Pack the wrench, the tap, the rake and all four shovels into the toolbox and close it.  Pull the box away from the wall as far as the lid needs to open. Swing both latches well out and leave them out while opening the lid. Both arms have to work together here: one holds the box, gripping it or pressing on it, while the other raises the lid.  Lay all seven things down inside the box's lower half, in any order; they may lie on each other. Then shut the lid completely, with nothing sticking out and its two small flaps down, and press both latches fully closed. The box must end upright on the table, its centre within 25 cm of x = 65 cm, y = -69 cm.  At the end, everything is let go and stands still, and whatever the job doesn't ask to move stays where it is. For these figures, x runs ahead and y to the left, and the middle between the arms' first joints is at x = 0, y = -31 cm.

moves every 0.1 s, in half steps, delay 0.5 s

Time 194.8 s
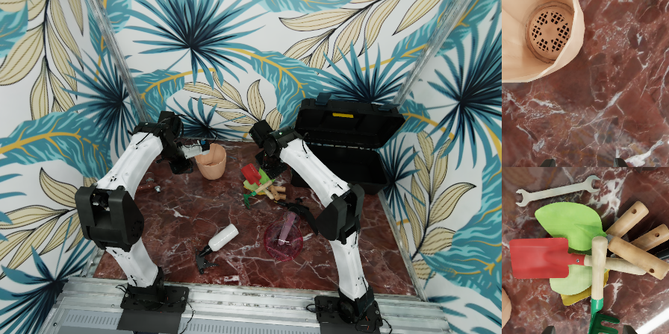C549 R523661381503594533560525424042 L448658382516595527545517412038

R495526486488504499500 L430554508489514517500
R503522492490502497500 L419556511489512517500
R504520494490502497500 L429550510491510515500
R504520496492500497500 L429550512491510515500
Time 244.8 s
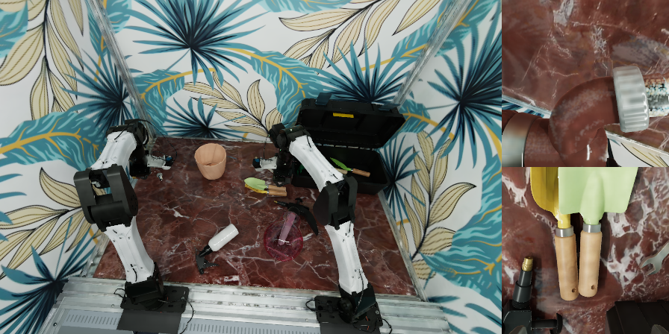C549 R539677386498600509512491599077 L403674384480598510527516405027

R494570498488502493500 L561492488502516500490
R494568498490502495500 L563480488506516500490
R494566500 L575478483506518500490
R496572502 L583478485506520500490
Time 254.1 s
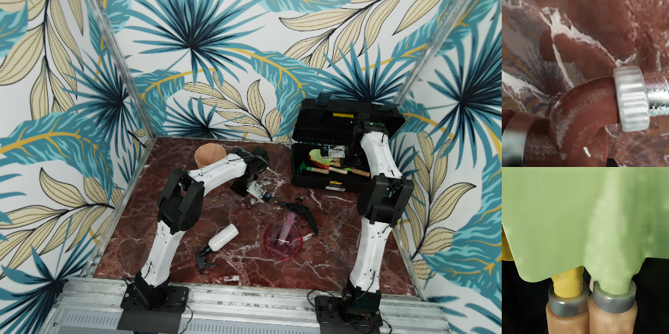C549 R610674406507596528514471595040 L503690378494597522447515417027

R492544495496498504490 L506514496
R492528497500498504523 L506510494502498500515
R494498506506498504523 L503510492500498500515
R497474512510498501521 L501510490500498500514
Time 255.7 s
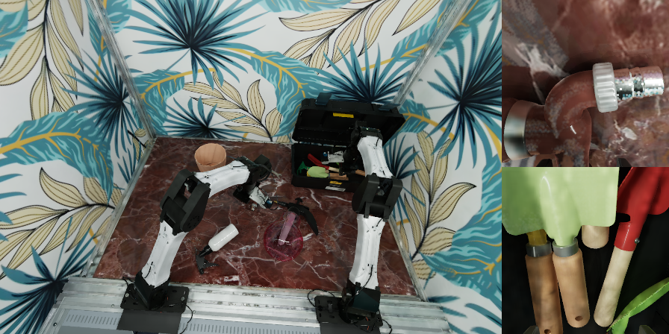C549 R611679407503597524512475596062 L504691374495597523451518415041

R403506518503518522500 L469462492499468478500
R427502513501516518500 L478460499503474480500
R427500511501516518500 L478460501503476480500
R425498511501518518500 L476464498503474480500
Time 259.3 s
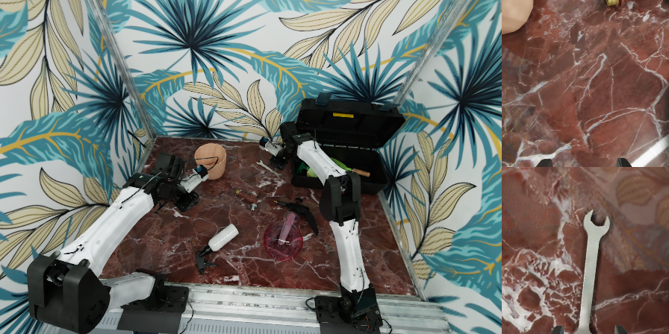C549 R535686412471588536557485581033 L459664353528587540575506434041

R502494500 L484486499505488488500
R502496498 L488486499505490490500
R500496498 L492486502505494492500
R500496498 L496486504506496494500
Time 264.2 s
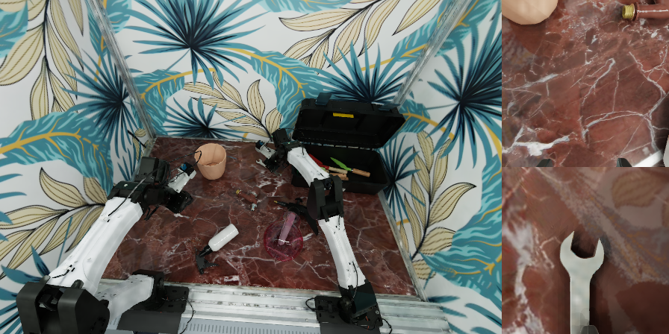C549 R530700422472587539566488574000 L455661352532583546583499445041

R517328511531514512500
R516362507525512508500
R514378507523508509500
R507386518525504508500
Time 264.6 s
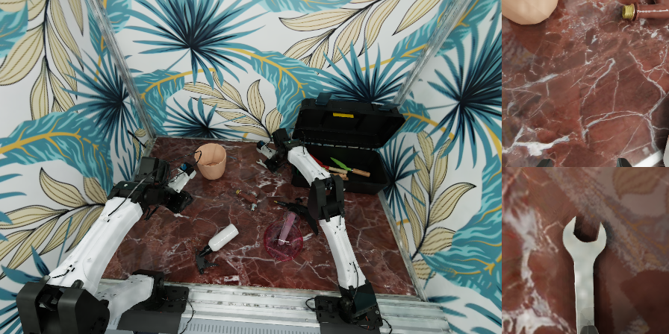C549 R532696419475589537570490571000 L455661352531583546583499445041

R507400516520502507500
R507406514520502507500
R507404514520502507500
R503408512518502507500
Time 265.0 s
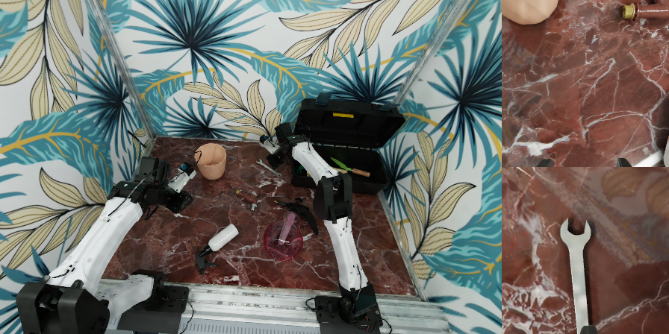C549 R534687418475587542573488567000 L455661352531583546583499445041

R501420510516502507500
R500446508512500505500
R500474506506500502500
R500496504
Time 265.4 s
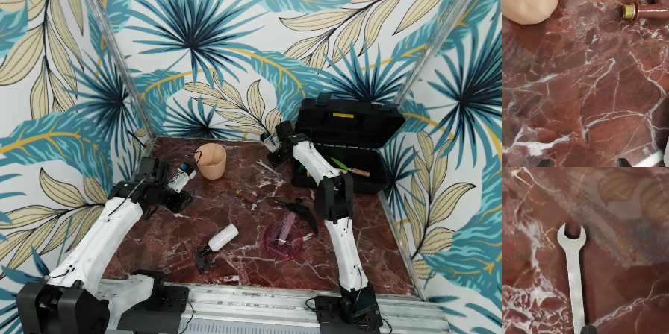C549 R534684419475586544573487567000 L455661352531583546583499445041

R500508500
R500514498
R502520496
R502520496
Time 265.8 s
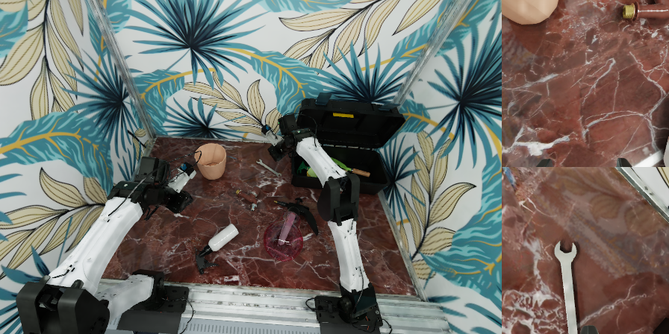C549 R533673420473582551574484565000 L455661352531583546583499445041

R502520496
R502518498
R500516498
R500516500
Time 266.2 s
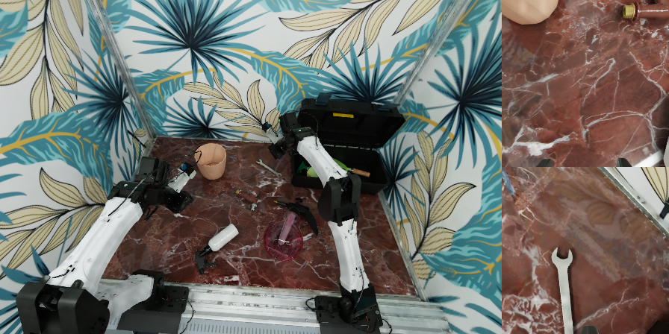C549 R533672421472581552574483565000 L455661352531583546583499445041

R500514500
R500508500
hold
hold
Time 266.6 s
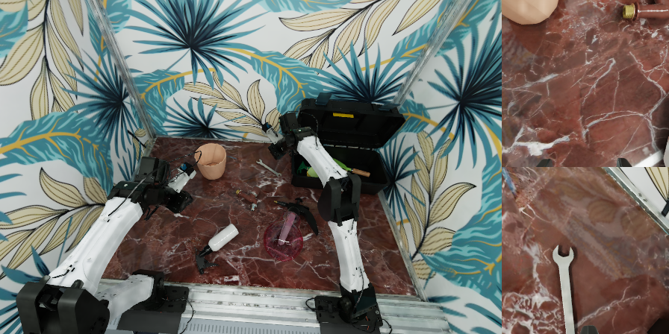C549 R533672420473582551574484565000 L455661352531583546583499445041

hold
R492528504494500504534
R485558509487500509534
R483568509483500509522
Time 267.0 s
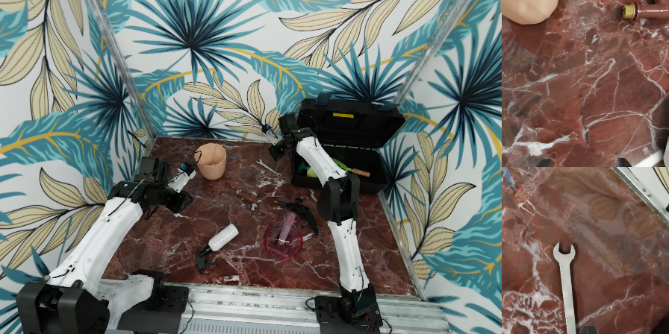C549 R534674420473582550574484565000 L455661352531583546583499445041

R480584505479498513500
R478584499477498515500
R478558497483498517500
R482528495489500513500
R485506491493500510500
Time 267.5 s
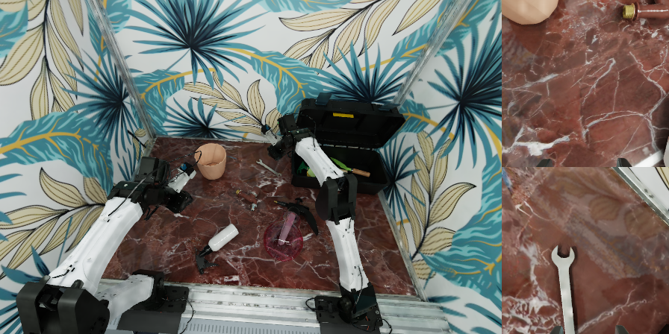C549 R532680422472583548574487566033 L455661352531583546583499445041

R486512495495500508500
R486532497494498506500
R488540497494498506500
R488546499496498506500
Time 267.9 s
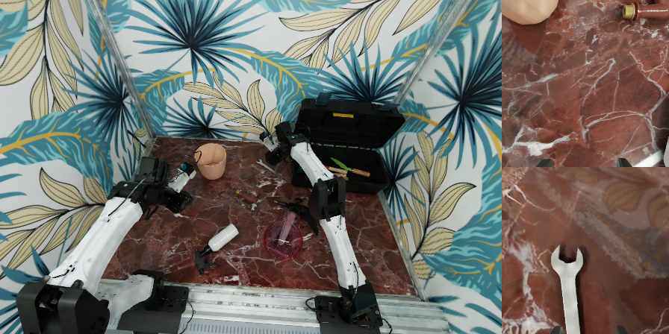C549 R531692423469586540575496566033 L455661352531583546583499445041

R488544499496498506500
R488530501
R486520505502500506500
R488522503500500506500
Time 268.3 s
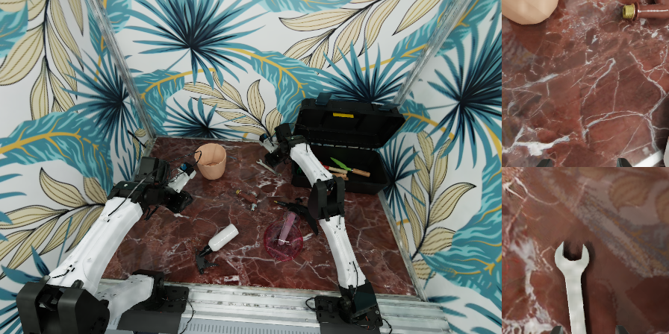C549 R531695423468587539575497566033 L455661352531583546583499445041

R490528499
R490520501
R490524501
R490530497
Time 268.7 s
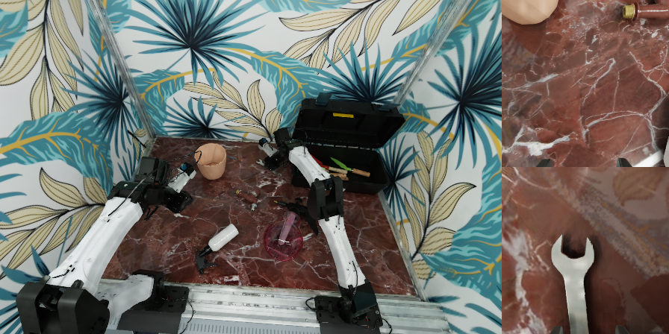C549 R530699423468587538575498566033 L455661352531583546583499445041

R492532493
R493532490
R497532488494500502500
R497532486492500500500
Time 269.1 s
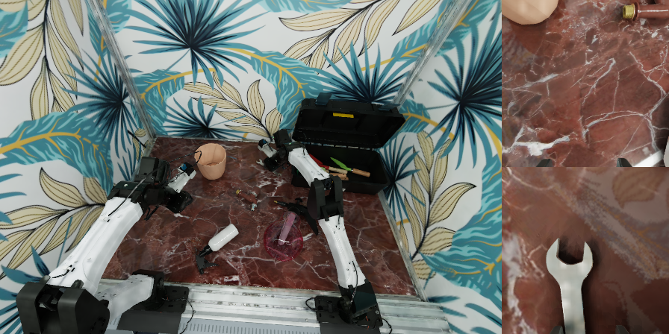C549 R530701424468586539575498566033 L455661352531583546583499445041

R497532484492500500500
R501532484492500499466
R501532484492500499466
R507530486492502495486
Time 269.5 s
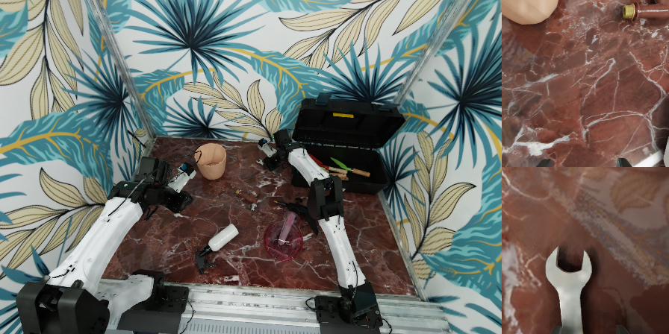C549 R530701425466585541575498566033 L455661352531583546583499445041

R505530482492502495488
R507528484492502495488
R507528484490502497488
R507530484490502497490
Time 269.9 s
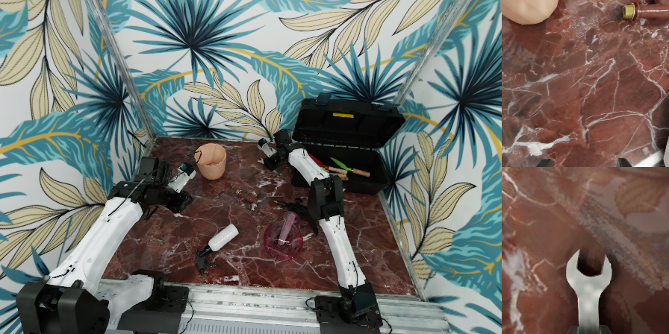C549 R529701425464584541574499567013 L455661352531583546583499445041

R505528484490502497490
R505528484490502497490
R505528484490502497490
R505528484490500497490
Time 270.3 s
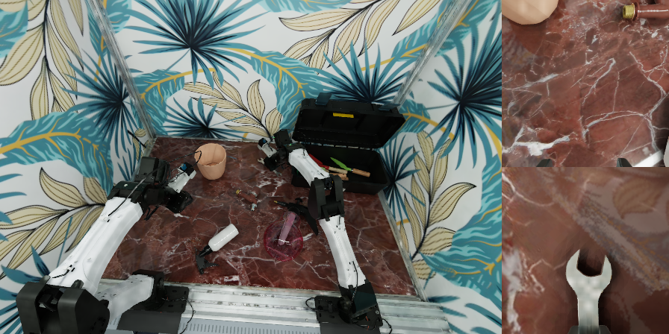C549 R529701425464584541574499567013 L455661352531583546583499445041

R505526484490500497490
R505526484492500497490
R505526486492500497490
R505524486492500497490
R505524486492500497490
R505524486492500497490
R505524488492500497490
R505524486492500497490
R505524486492500497490
R505524486492500497490
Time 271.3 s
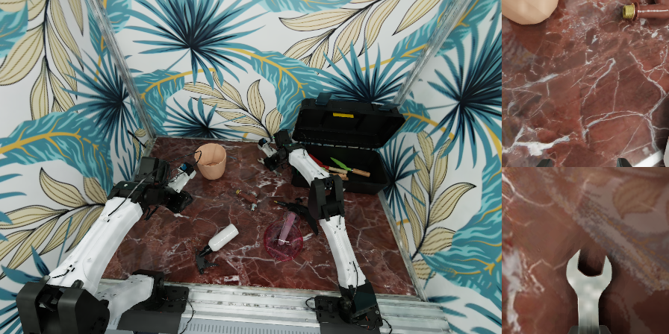C549 R529701425464584541575499566013 L455661352531583546583499445041

R505524488492500497490
R505524486492500497490
R503502486492500497490
R501482486492500497490
R501460486494500496490
R499440490500500498490
R498414492506500502490
R496388498512498505490
R498356498518498507490
R494358502522498507490
R495332512533498512490
R488336527537498514490
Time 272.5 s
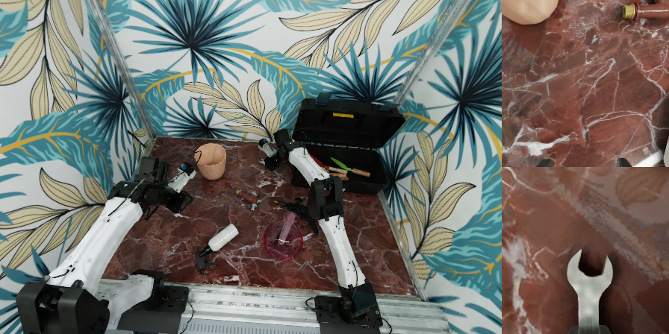C549 R530701423466586538575501566013 L455661352531583546583499445041

R484342537539498516490
R481354545539498516490
R483342541541498515490
R483344541541498515490
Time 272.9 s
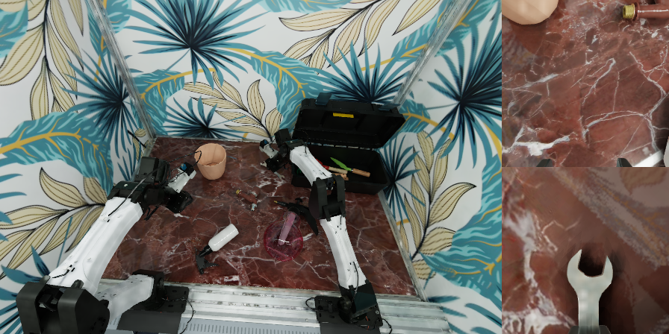C549 R532699417469590532576503565013 L455661352531583546583499445041

R482346539541496515490
R482352539539496516490
R482364539537496516490
R484342537541496517490
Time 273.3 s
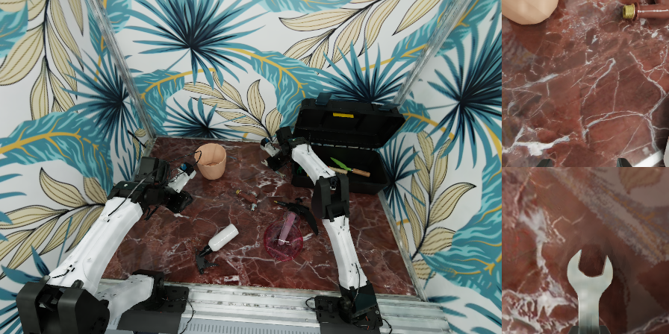C549 R532695417469589533576502565013 L455661352531583546583499445041

R484344537541496517490
R484352535539496516490
R484376531535496514490
R486402527529496512490
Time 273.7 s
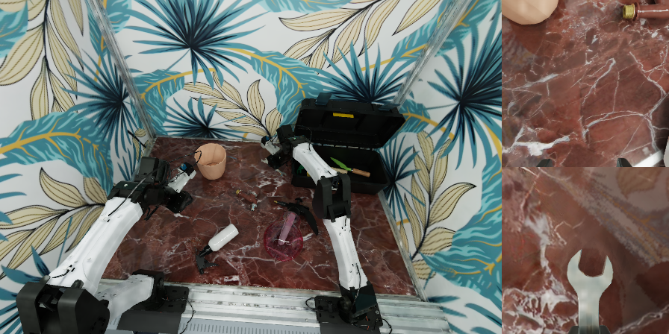C549 R532692417468588535576501565013 L455661352531583546583499445041

R485414523525496510490
R485410523525496510490
R485412523525496510490
R489424519521498511490
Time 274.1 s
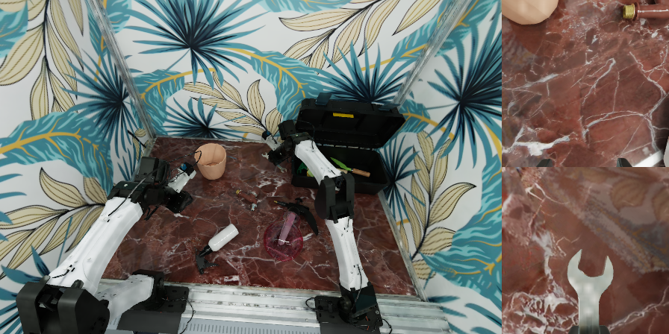C549 R532683419466585541576498565013 L455661352531583546583499445041

R491448515514498507490
R495480508506498504490
R498508502
R502524498
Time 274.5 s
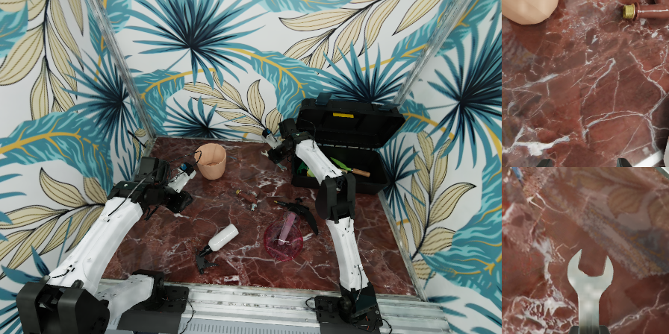C549 R531679420465582545576497565013 L455661352531583546583499445041

R502528496494500498490
R502526496494500498490
R502526496494500498490
R502526496494500498490
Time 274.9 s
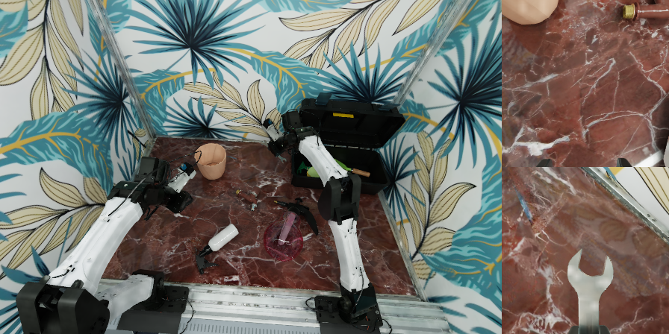C549 R530669423461576552575494566013 L455661352531583546583499445041

R502526496494500496490
R502522496
R500520498
R502518498
R502514498
hold
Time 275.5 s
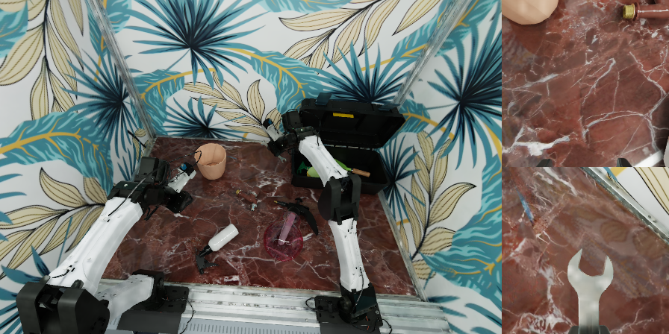C549 R530670422461576551575494566013 L455661352531583546583499445041

R502494502
R502492502
R502492502
R500490502
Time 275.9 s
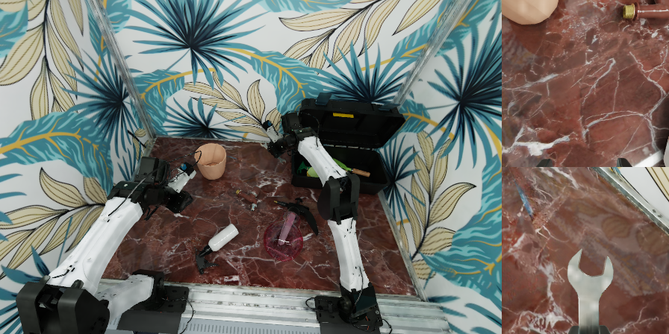C549 R530673422461578549575495567013 L455661352531583546583499445041

R500492504
R502490504
R502494502
hold
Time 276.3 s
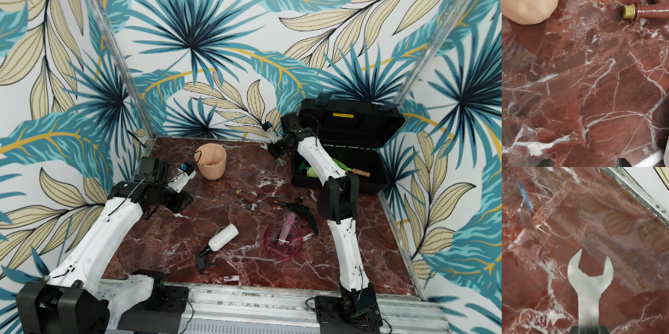C549 R530673422462579549574495567013 L455661352531583546583499445041

hold
hold
R529500490500506500490
R557500480498508500490
R567488476500510502490
